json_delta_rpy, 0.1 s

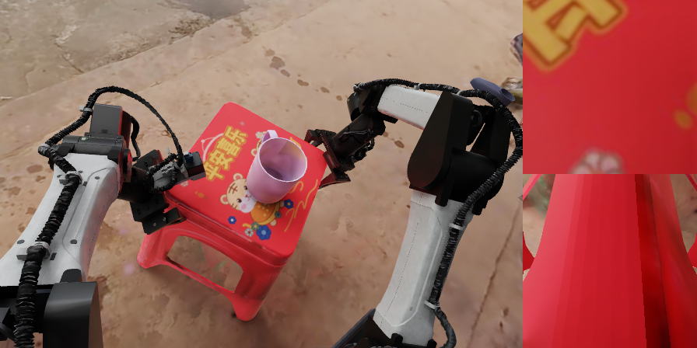R 346 -457 -58, 8 40 -91, -97 23 2, 94. L 423 -128 -41, -15 -61 -78, -98 21 3, 94. Camera 202 13 544, 26 -48 -84, -55 -79 28

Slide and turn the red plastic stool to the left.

{"right": {"position": {"x": 4.3, "y": 7.5, "z": 1.8}, "rotation": {"roll": 0.2, "pitch": -0.2, "yaw": 1.8}}, "left": {"position": {"x": -3.6, "y": 4.5, "z": 0.1}, "rotation": {"roll": -0.1, "pitch": 0.0, "yaw": 1.2}}}
